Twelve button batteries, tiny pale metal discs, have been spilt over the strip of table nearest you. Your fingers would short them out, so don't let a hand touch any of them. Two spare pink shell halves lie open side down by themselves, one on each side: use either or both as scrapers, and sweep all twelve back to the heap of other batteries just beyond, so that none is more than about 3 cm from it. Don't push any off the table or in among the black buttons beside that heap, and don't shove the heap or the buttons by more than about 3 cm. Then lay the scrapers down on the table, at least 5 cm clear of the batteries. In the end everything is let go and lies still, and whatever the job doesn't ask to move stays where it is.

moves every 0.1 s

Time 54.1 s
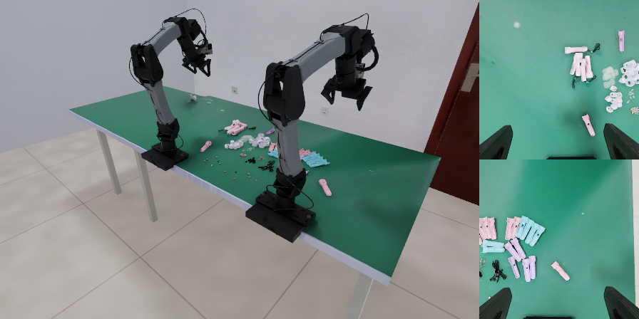C530 R589580473529589535576500435092 L456579589531588536575500434093

R497512499497495502460 L501511493497497502460
R495525498494489504460 L502521486494495505460
R493533497493486505467 L503529479493493506467
R493534498494485504485 L501529478496491505485
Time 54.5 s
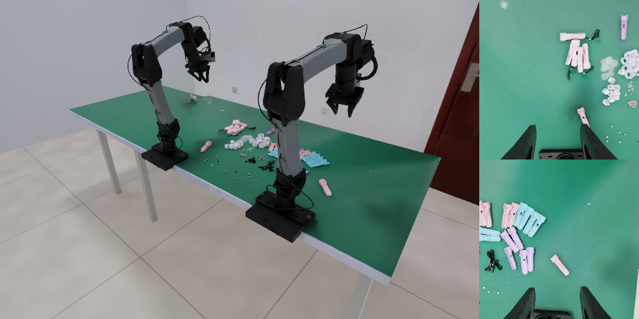C530 R587589471522593530581500441042 L458588583526593527576498435042

R493528499496486503493 L499524481498490504493
R492527499496486502500 L499523482499490503500
R492527499497485502500 L500526482498490504500
R492525499497486502500 L500525483498491504500
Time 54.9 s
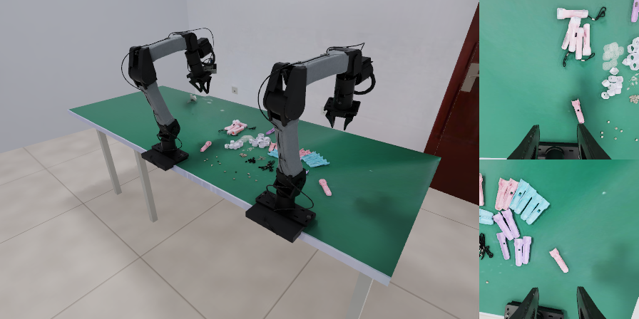C530 R585600470513596525588501452039 L459598575518596523580499440039

R492524499497486501500 L500526484498490503500
R493526499497486501500 L501527483498490503500
R492525499496486501500 L501524484498490503500
R492526499496486501500 L501525484498490503500
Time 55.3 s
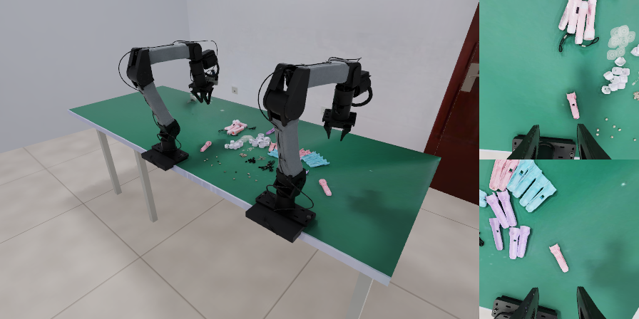C530 R583610469507598521593501462039 L459609568512598517584500446039

R493529499495485501500 L502528484498490502500
R493528499494486501500 L501526484498491502500
R493530499493485501500 L502527485497490502500
R494532499493485500500 L503529485497490502500
